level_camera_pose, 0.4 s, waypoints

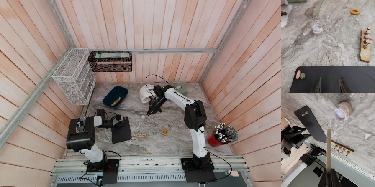R 56 744 423, -62 68 -38, 78 58 -24, 7. L -135 819 378, 86 47 21, 22 3 -97, 29. Camera 871, 0 77 64, 100 0 0
R514686356438568462578558476007 L466705345586547521522503403029

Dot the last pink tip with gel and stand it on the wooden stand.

R514691356439569460579555475000 L460705352586545523526500403029
